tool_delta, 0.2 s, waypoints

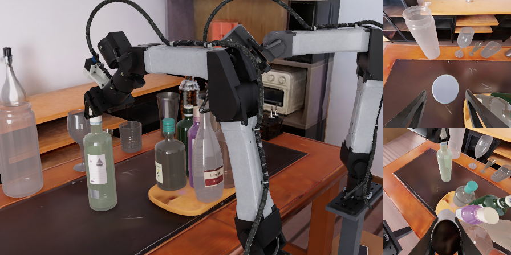R 30 319 1023, -73 68 0, 3 3 100, 28. L -241 323 1005, -56 67 49, 66 0 75, 68. Camera 594, 0 34 94, 100 1 0

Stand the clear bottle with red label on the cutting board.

R505500494501503499472 L506499514500502500495
